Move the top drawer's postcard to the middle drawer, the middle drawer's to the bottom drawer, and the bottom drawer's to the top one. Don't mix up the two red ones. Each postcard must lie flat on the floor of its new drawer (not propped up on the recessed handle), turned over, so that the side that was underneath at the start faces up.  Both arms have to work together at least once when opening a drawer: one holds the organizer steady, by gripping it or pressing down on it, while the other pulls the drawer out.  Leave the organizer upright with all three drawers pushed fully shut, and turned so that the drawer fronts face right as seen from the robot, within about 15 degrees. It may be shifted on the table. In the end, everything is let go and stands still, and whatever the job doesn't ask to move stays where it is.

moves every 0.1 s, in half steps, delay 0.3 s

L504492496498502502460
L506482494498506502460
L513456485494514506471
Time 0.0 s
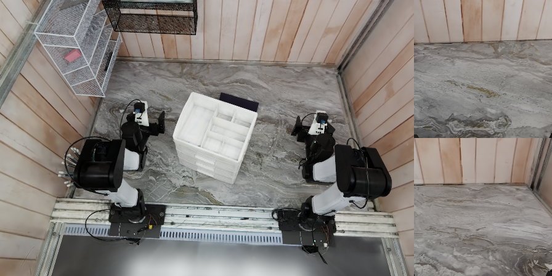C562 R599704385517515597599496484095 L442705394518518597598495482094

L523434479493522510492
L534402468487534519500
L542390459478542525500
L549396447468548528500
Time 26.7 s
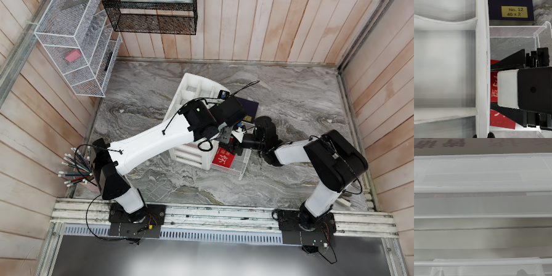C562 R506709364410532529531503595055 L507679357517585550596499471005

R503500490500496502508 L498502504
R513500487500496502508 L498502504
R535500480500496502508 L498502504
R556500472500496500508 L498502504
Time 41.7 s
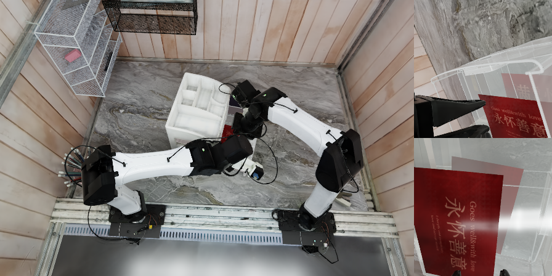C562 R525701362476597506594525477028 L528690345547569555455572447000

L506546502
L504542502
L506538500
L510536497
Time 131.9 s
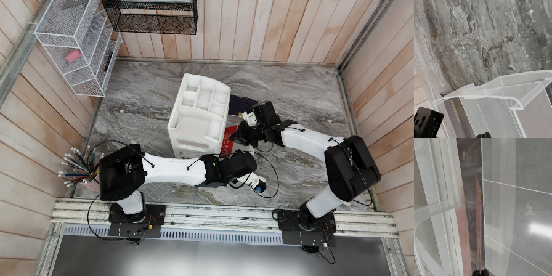C562 R518713366429568518566573483002 L534706338553568552453574451000

R553432481500498506499 L453352489477444425528
R551418481503498512499 L462332502464434404500
R545392485509500523499 L473314510455428387500
R539370488514502533499 L477306509448428375500
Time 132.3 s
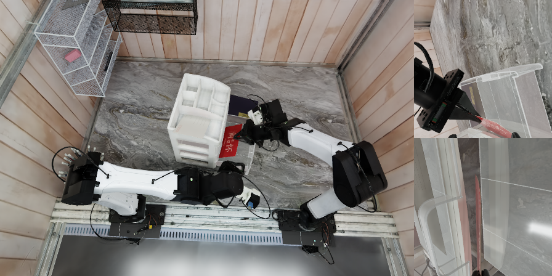C562 R524708365429568519565574482002 L526688324560557556469581450040

R532356492517504541499 L475336516442434375526
R528352494517506545499 L473364522438440376526
R516352493515510549499 L474388526434448372514
R506346494517516553499 L477392523431452364500
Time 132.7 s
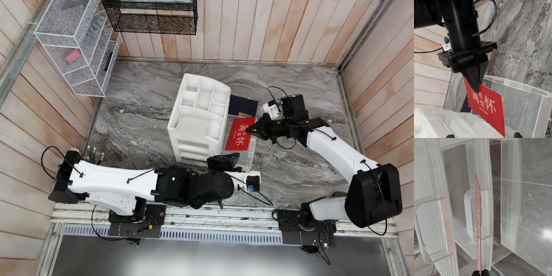C562 R533692365423557527555582485002 L522665324565539565524570433048

R494346492521522555499 L479396523429456360500
R490356495519528555499 L478406525429458364500
R490362501517532555499 L478422537425464364500
R490360507517536555499 L477434548421468363500
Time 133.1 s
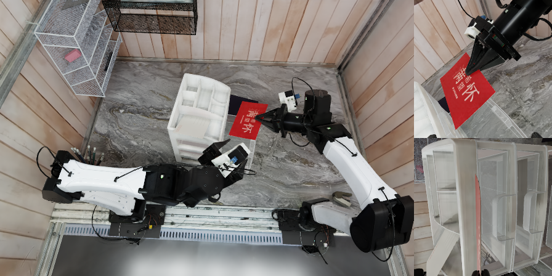C562 R537669364415534540534594491002 L519652326566524571567523430067

R497384512515532545499 L474450562417472359500
R503408516510530537499 L476456568415480357500
R509446519505522524499 L480462563417488361500
R507472518501516514499 L486464557422492367500
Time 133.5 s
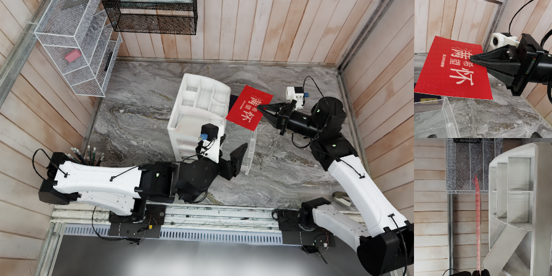C562 R535649361415508552508600499002 L517645331563512577573458447067

R507486514500510508499 L490462539437498388500
R505492510500508504499 L494464526450500407500
R502494508502506502499 L497466512470502436500
R500496506 L496466506483502455500
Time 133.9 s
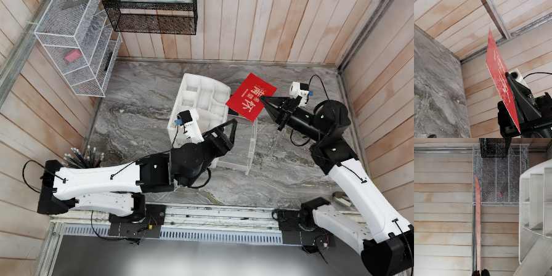C562 R535641363419497559497600501002 L513645343558507581537409481067

R500496504 L496466502492500470500
L494468502497500478500
L492468502499498482500
L492468502501498486500
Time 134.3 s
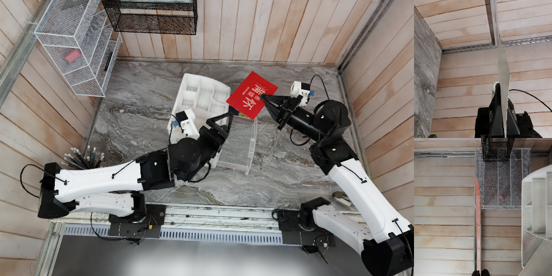C562 R536640363421495561496600502002 L513645345559505580512401497067

L492472502501498488500
L492478502501498492500
L494484502
L498488502
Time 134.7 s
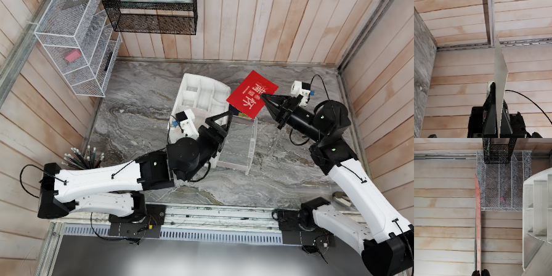C562 R536640364421495562495600502002 L513643345559502580506400498067

L500492502
L500494500
L500496500
hold
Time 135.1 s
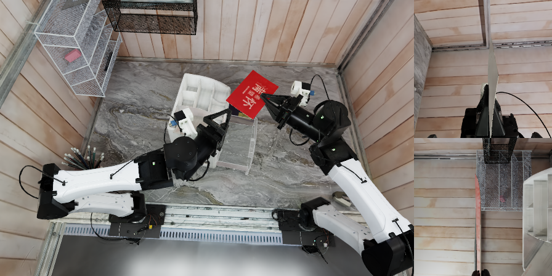C562 R536640364421495562495600502002 L512642345559501581504400498067

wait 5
L506500508
L509498513
L520496533
L531496544
L537494552
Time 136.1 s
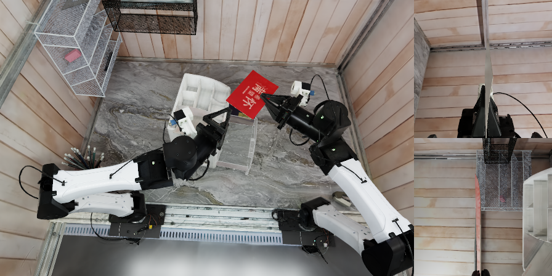C562 R536640364421495562495600502002 L512641346559500581503400498067

L541490550500508500500
L534490536500508500500
L530490524500508498500
L521496509500508500491
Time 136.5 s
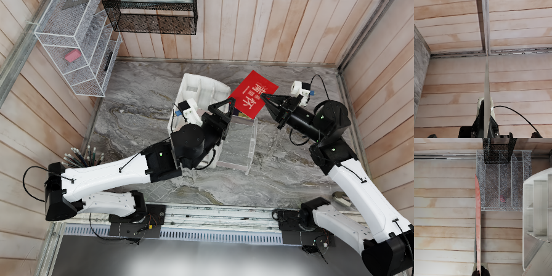C562 R536640364421495562495600502002 L515640354557501582505400499067

L514502503500506500491
L508504501500504500476
L506506502500502500480
L506508502500502500470
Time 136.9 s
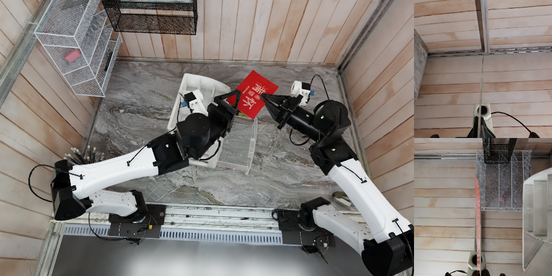C562 R536640364421495562495600502002 L519638358558502581504400499062

L506510502500502500480
L506512504500502500478
L504514504500502500487
L504514504500500500485
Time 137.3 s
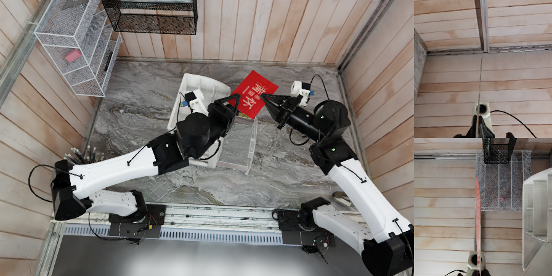C562 R536640364421495562496600502002 L519638358559501581504400499026

R498506500 L504510502500502500492
R498506500 L504506502
L504502500498502492500
L504502500498502492500
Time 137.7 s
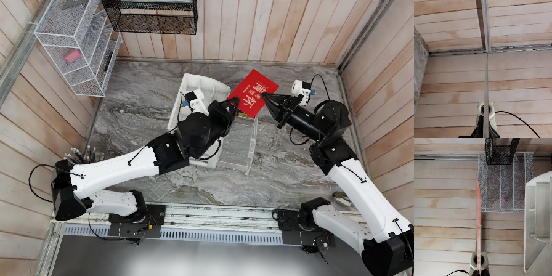C562 R536639364422494562495600503002 L519639359559502581507400498002

L504500500500500492499
L504498500500500492499
R500494498 L504494498500502494499
R500494498 L504494498
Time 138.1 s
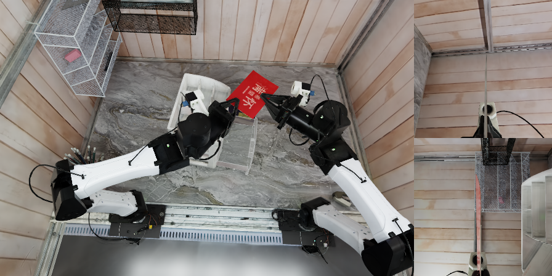C562 R536640364422496562496600501002 L519640359559503581508400498002

R498494498 L504494498
R500494498 L504494498
R500494498 L504494498
R500494498 L504494498
R498494496 L504494498
R500494496502498502527 L504494498
R500494496502498502527 L502494498
R509498489500498502540
R521502485498502500525 L496510500503498512499
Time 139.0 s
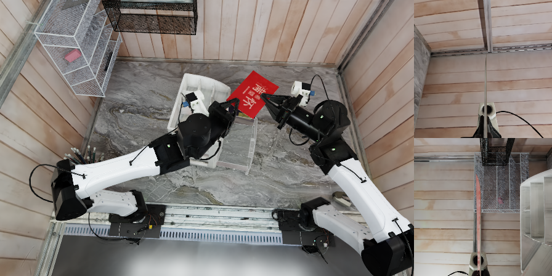C562 R536640364422496562496600502005 L520641359559502580505400499002

R548508467498502500515 L494514502503496516499
R573510451498504498500 L494516502501496516499
R567530456511496489480 L492516500508496526499
R544548463521488479480 L492510497514496531499
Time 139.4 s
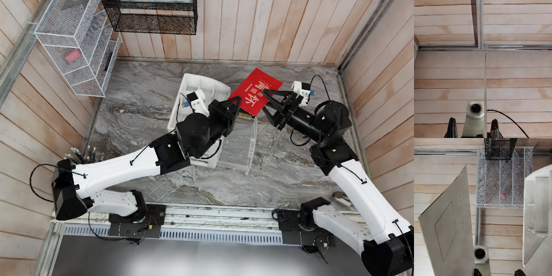C562 R537639362420494560495600504050 L521638359561498579497400499002

R507580488540474461488 L489498491533498550499
R486592505559468450500 L485490485548498567499
R475596514580462441500 L481482477564500588499
R473594518596462436500 L476476471574500602499
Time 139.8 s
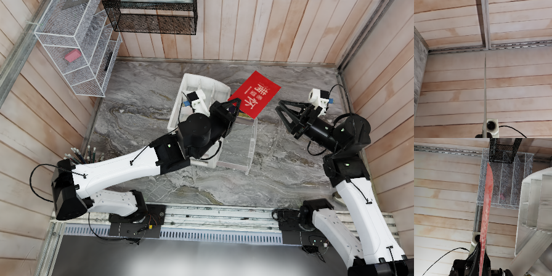C562 R547642355420493559500599513032 L520640358561502579509401495002

R475586514606462435500 L472478474579498607499
R477584513608462435500 L472484476579498609499
R477582513608462437500 L473490480579496611499
R477586517604462437500 L475492480579496611499
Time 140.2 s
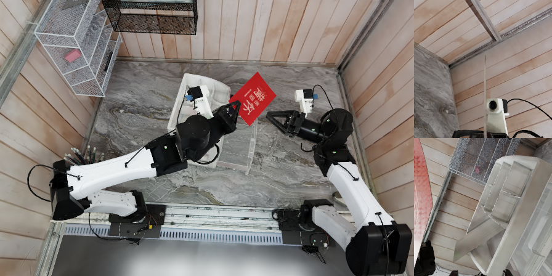C562 R542662359408504539523585547032 L519637354563502578549421463001

R477592517602460435500 L475492482579498611499
R479602517598460434500 L473490486579500611499
R485588513581468445500 L473490492579502609499
R491576511563476454500 L476490496579504609499
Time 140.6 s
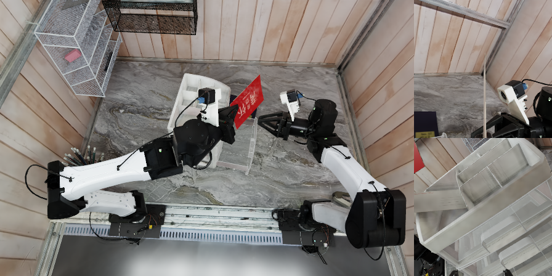C562 R538672361405514527531551581032 L518636350563504578574466442001

R500550504540488467500 L480492495579506609499
R506526504523496481500 L482494495579506609499
R508514503509500487500 L482492495581508611499
R506508504501502492500 L480490495583508613499
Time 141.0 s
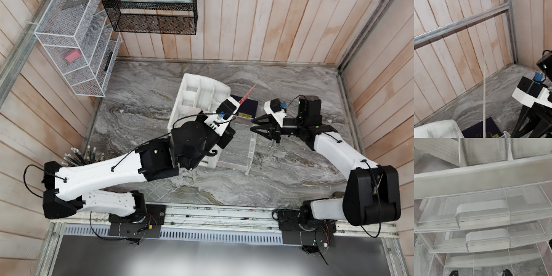C562 R534684362406528519522510597032 L516635348562507578573530438001

R506508504498504494500 L480488495581508609499
R506506506496504494500 L480486493577508603499
R506506504496504496500 L482488495561506582499
R504504504 L484488497548504563499
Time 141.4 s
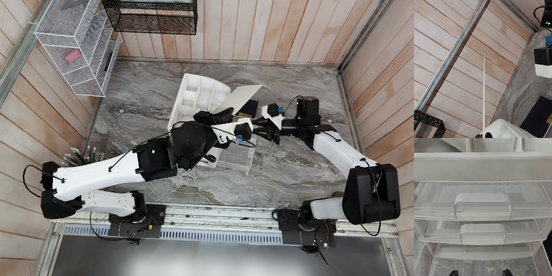C562 R534686362407531519520500598032 L515635347563511577538582457001

R502504502 L486490499530502538499
L486488499517500521499
L488486499508498507499
L488486499
